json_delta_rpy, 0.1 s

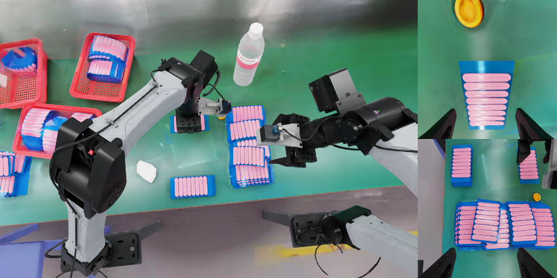R 214 -154 139, 2 57 -82, 100 -5 -1, 72. L 342 45 27, -1 1 -100, -100 2 1, 71. Camera 101 12 700, 25 -2 -97, -10 -100 0

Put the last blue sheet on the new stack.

{"left": {"position": {"x": 0.5, "y": 0.3, "z": -4.1}, "grip": 0.76}}
